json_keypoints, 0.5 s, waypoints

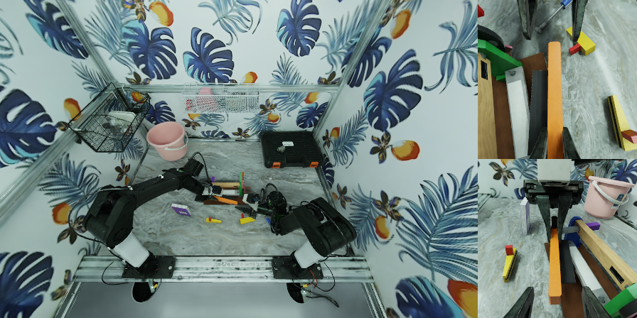R 252 -67 98, 31 93 -19, 95 -29 15, 50. L 280 48 90, -8 -66 -74, -96 25 -12, 14. Camera -56 -61 808, 63 0 -78, 0 -100 0
{"right": {"points": [214.5, -178.8, 121.1, 219.1, -57.1, 92.8, 284.8, -77.1, 103.1]}, "left": {"points": [289.8, 127.8, 178.8, 263.9, 52.3, 87.5, 296.8, 43.9, 91.6]}}

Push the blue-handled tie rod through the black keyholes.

{"right": {"points": [178.2, -208.9, 131.4, 199.8, -96.9, 82.5, 256.1, -126.8, 80.5]}, "left": {"points": [289.8, 127.9, 178.7, 270.8, 50.5, 88.4, 290.0, 45.6, 90.7]}}
